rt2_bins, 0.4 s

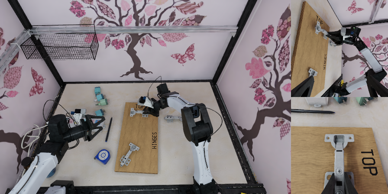R 438 -49 62, 8 74 -67, 100 -7 3, 16. L 272 160 211, 54 -79 -28, 3 -32 95, 90. Camera -118 -52 883, 63 0 -77, -2 -100 -1

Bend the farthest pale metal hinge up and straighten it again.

0 111 130 162 153 56 153 255 137 94 125 75 148 68 11
